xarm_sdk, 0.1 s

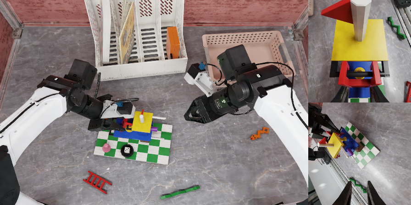R 278 -100 194, -1 61 -79, 51 -68 -53, 25. L 278 99 121, -10 -67 -74, -99 14 1, 33. Camera 12 -6 847, 42 1 -91, 2 -100 -1
right.set_servo_cartesian([277.6, -99.5, 193.7, -146.3, -17.6, 25.5])
right.set_gripper_position(227)
left.set_servo_cartesian([277.6, 98.6, 121.3, 179.5, -42.3, -97.5])
left.set_gripper_position(298)

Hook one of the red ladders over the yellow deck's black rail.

right.set_servo_cartesian([277.8, -99.6, 193.6, -146.3, -17.6, 25.5])
right.set_gripper_position(229)
left.set_servo_cartesian([275.8, 98.9, 119.4, 179.1, -42.0, -97.0])
left.set_gripper_position(0)
